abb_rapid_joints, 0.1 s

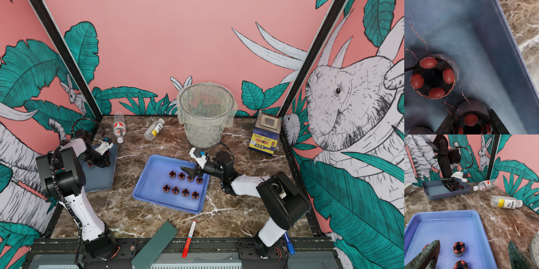R joints 35 95 38 47 -31 -9, 321 10 168, 42 89 -16, 91 -42 6, 80. L joints 20 118 80 -43 10 43, 392 444 16, 22 -10 -97, -35 -94 2, 35. Camera -125 -23 900, 63 -4 -77, -1 -100 4
T_ROB_R: MoveAbsJ [34.6,95.0,37.7,46.6,-30.7,-9.5], vmax, fine, tool0;
T_ROB_R: g_MoveTo 79.5;
T_ROB_L: MoveAbsJ [19.7,117.5,80.2,-42.7,10.3,42.9], vmax, fine, tool0;
T_ROB_L: g_MoveTo 35.3;

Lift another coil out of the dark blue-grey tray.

T_ROB_R: g_MoveTo 80.2;
T_ROB_L: MoveAbsJ [19.4,115.1,85.2,-51.2,10.5,42.6], vmax, fine, tool0;
T_ROB_L: g_MoveTo 22.1;
